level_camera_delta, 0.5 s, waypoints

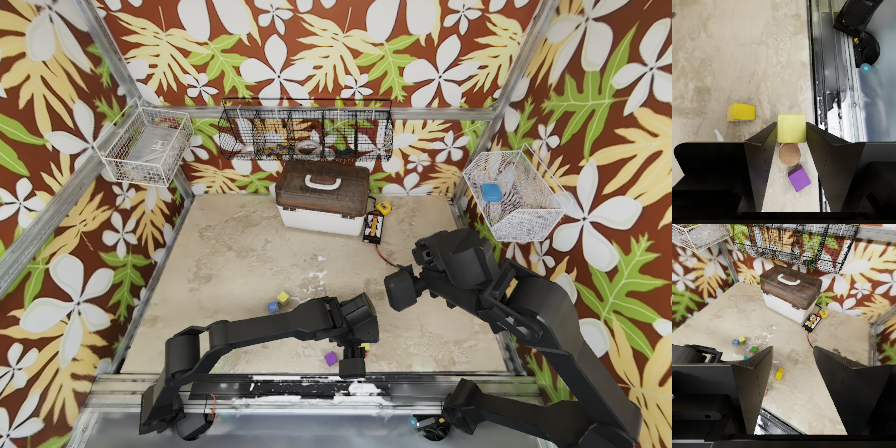R 151 493 293, -34 63 70, 90 1 43, 47. L 72 792 223, 48 88 0, -1 1 -100, 30. Camera 881, 0 78 63, 100 0 0

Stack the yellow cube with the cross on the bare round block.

R500500500500500500499 L499472501500499500516
